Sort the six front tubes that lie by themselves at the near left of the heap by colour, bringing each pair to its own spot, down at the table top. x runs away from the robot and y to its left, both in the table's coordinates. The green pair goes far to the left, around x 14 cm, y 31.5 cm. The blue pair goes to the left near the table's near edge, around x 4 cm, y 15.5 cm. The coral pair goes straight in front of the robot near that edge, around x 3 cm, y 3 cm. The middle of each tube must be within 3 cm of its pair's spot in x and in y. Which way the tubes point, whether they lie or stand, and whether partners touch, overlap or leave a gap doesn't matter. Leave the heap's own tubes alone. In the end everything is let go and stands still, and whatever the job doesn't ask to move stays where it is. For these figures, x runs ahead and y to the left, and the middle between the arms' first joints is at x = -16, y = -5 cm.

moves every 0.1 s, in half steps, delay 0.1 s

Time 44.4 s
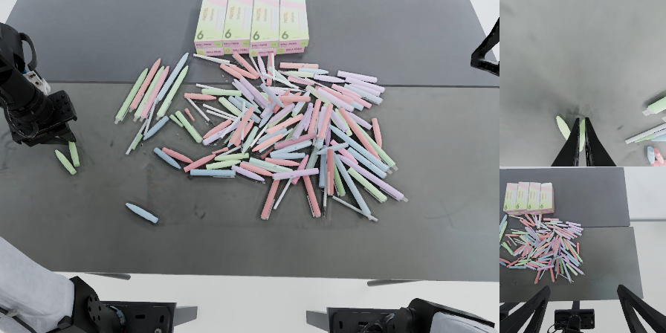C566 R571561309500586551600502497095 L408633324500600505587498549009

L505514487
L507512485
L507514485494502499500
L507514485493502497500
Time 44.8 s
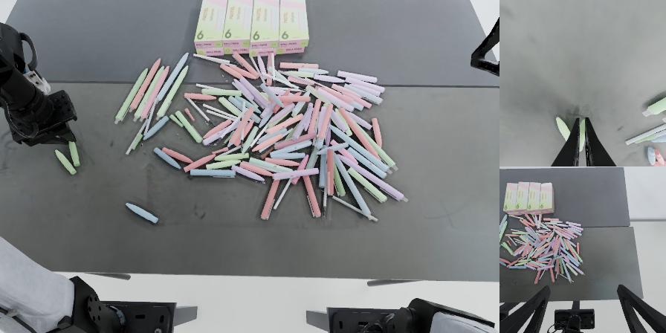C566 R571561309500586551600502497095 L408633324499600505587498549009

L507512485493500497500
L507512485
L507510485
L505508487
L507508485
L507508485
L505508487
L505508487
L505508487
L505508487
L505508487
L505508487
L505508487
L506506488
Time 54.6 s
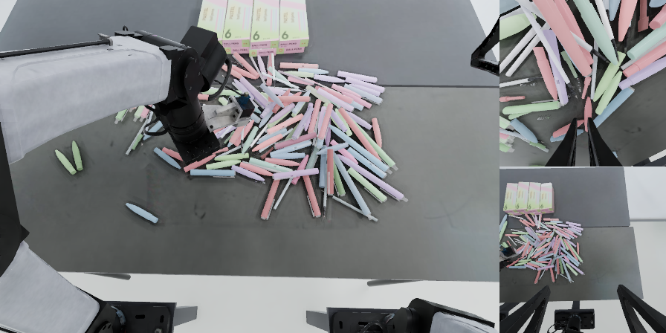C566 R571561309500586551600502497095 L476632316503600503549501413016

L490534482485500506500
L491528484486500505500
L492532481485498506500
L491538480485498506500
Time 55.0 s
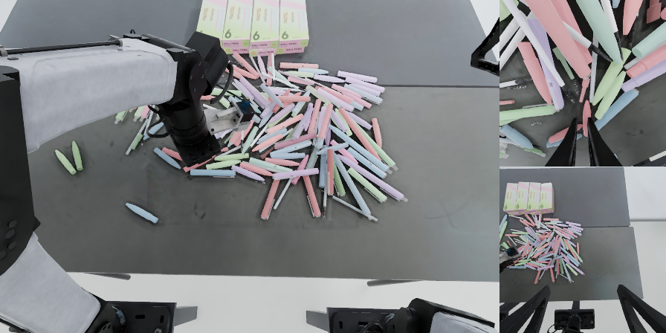C566 R571561309500586551600502497095 L476633316502600500549499413016

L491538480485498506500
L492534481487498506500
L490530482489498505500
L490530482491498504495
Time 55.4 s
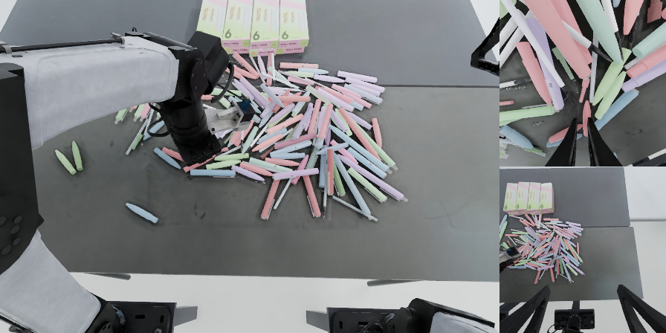C566 R571561309500586551600502497095 L476633316501600499549499413016

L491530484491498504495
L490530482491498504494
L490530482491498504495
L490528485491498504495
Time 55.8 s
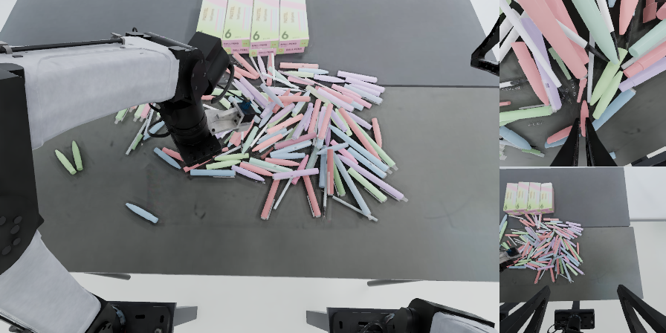C566 R571561309500586551600502497095 L476633315502600498548497412007

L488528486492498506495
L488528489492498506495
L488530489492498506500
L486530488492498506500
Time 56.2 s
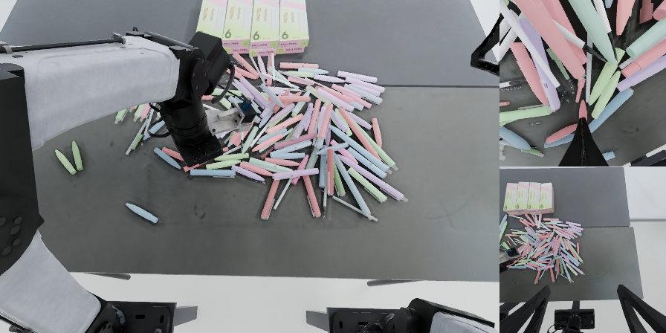C566 R571561309500586551600502497095 L476633315502600498548497412000

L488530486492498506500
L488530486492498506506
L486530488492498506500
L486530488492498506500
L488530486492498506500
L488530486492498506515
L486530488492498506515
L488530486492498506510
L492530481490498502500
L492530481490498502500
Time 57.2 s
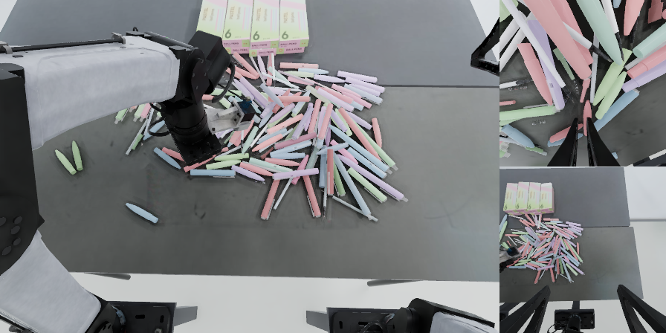C566 R571561309500586551600502497095 L476633316501600500548500412014

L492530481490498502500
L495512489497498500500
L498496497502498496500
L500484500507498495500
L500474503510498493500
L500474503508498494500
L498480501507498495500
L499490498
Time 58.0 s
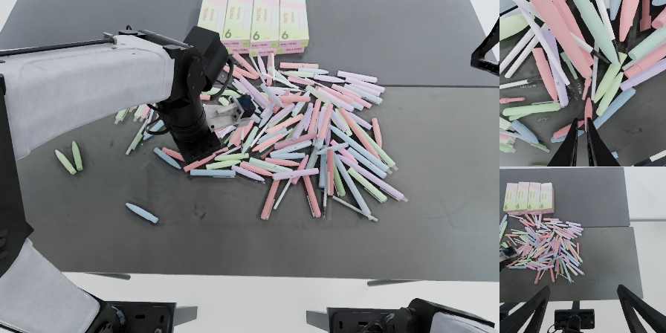C566 R571561309500586551600502497095 L476630317503600505548503412014

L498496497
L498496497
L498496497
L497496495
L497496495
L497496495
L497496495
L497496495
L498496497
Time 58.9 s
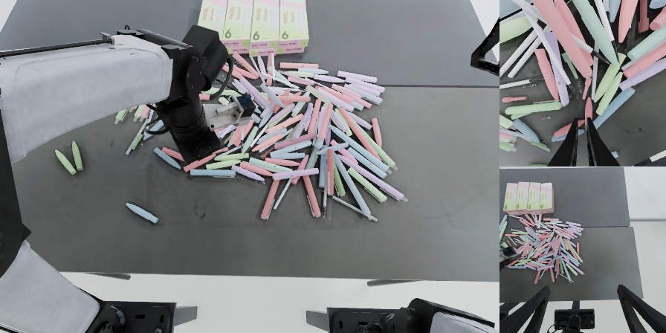C566 R571561309500586551600502497095 L476630317503600505548503412014

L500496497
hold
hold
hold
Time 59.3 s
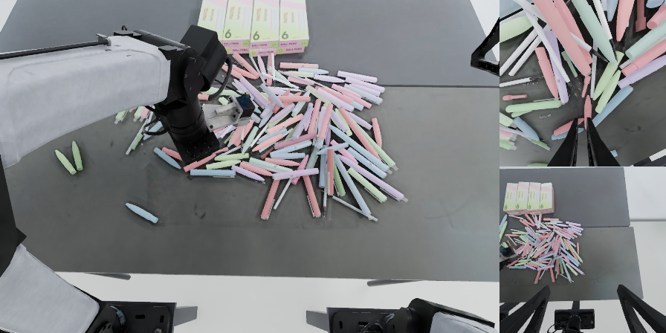C566 R571561309500586551600502497095 L476630316503600505548503412014

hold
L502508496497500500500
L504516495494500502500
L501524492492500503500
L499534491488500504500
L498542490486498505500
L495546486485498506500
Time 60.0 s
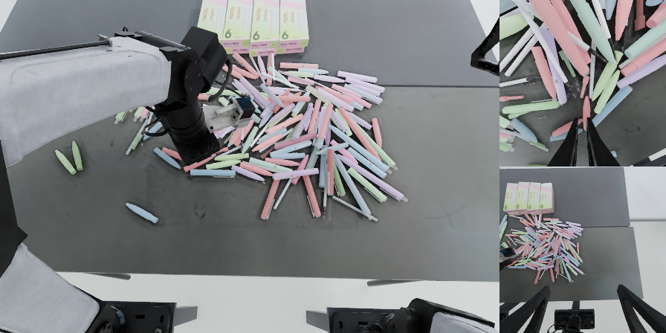C566 R571561309500586551600502497095 L476632316503600503548501412014

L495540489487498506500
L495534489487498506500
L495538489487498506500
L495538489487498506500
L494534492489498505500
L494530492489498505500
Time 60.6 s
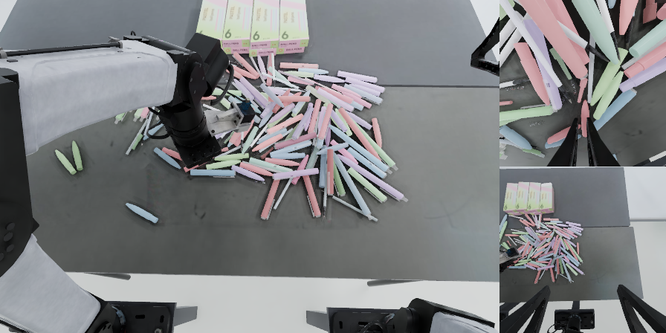C566 R571561309500586551600502497095 L476634315502600501548499412014

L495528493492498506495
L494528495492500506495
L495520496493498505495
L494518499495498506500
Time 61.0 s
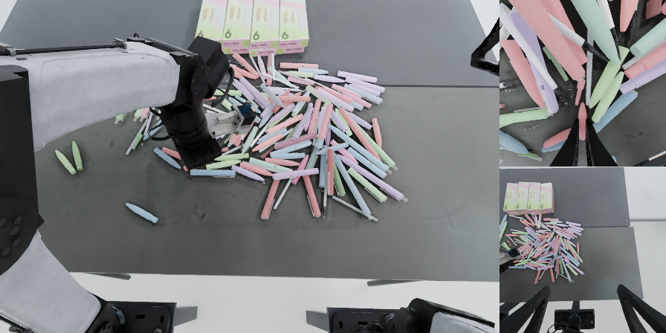C566 R571561309500586551600502497095 L476635315502600499548498412010

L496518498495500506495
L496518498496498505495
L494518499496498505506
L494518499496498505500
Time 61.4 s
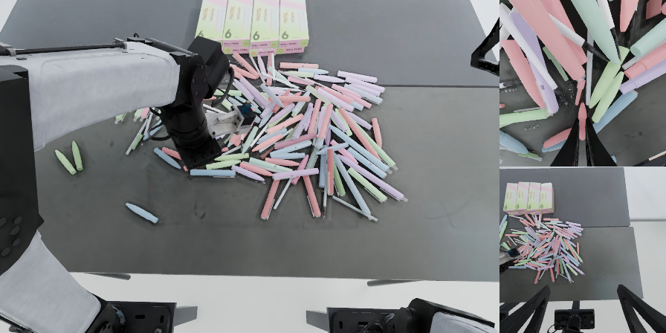C566 R571561309500586551600502497095 L476635315502600499548498412010

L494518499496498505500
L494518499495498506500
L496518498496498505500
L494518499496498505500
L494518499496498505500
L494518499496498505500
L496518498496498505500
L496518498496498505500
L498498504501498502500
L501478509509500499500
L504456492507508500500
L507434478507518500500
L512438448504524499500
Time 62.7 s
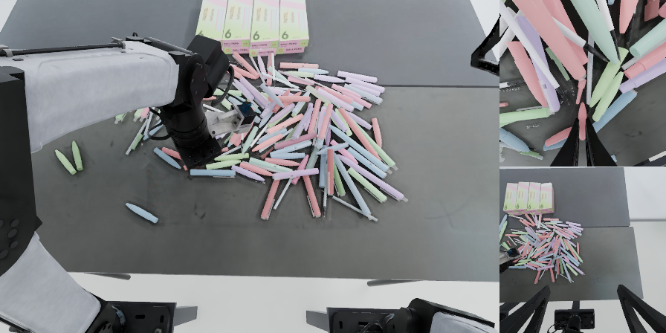C566 R571561309500586551600502497095 L478630314503600502546500411010

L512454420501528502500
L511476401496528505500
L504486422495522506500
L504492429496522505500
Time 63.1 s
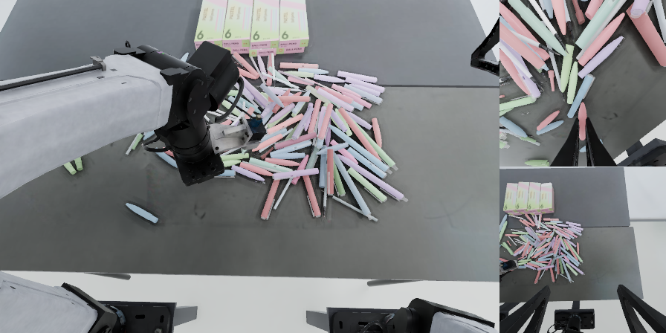C566 R571561309500586551600502497095 L481627301503600501534500406010

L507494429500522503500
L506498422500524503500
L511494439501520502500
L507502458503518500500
